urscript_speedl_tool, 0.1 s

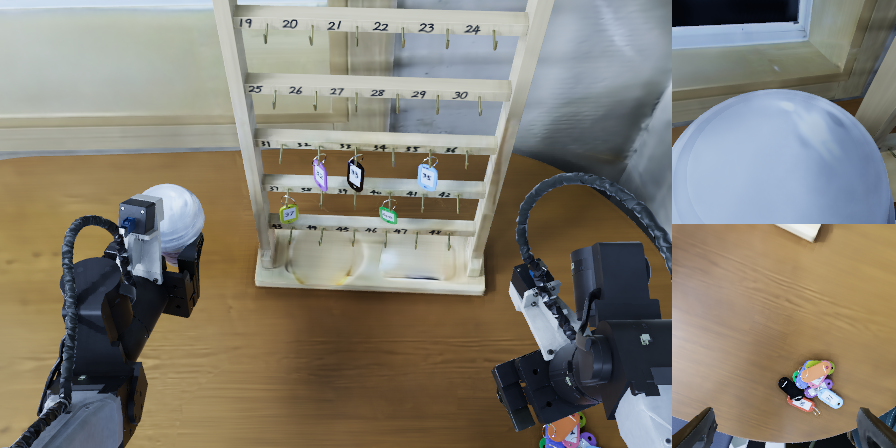R 206 787 281, -11 96 27, 93 1 36, 93. L -204 797 460, 21 31 93, 98 -2 -22, 58. Camera 947, -1 86 51, 100 2 0

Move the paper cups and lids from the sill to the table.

speedl(in_tool([0.000, 0.000, 0.000, 0.00, 0.00, 0.00]), a=5) # right
rq_move(0) # right
speedl(in_tool([-0.045, 0.132, -0.028, -0.26, -0.01, 0.08]), a=5) # left
rq_move(101) # left
